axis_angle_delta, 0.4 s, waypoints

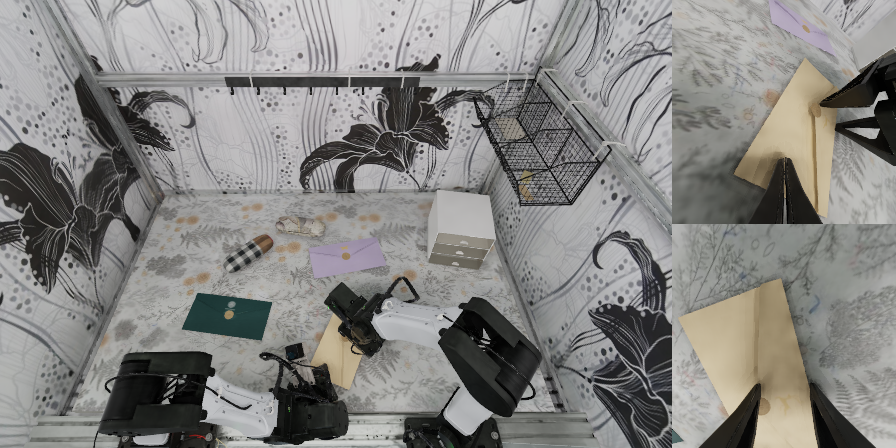R 215 -114 20, 25 3 -97, -63 -76 -19, 51. L 136 -23 18, 77 -28 -58, 4 -88 48, 0. Camera -126 -56 878, 64 0 -77, -1 -100 0

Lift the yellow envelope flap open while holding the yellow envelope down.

right position: 0.0 0.0 0.7; rotation: 0.94 -0.35 0.05 15.7; gripper: 4.6
left position: -0.1 0.8 -1.1; rotation: 0.99 -0.01 0.15 2.5
